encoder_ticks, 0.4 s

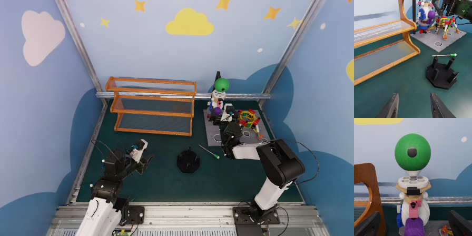R joints 23 100 42 68 22 -2, 459 -179 246, 99 1 15, 1 -100 -2, 92. L joints -10 28 22 -16 27 10, 221 187 199, 73 -59 -34, -63 -78 0, 44. Camera -138 74 882, 64 -2 -77, 0 -100 2
2306,3182,2528,2823,2296,2028,92,1931,2363,2295,1861,2351,2167,44

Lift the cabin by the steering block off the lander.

done
